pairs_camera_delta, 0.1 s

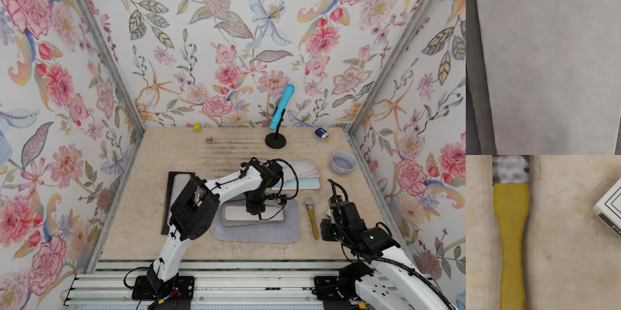R 345 258 796, 3 14 99, 100 3 -4, 40. L 82 211 870, -1 64 77, -1 77 -64, 38. Camera 863, -1 -64 -77

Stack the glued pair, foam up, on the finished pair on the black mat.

R: grip=-1 | L: position x=+0 y=+7 z=+4 rotation rx=+0.0 ry=-0.1 rz=-0.1 grip=-1
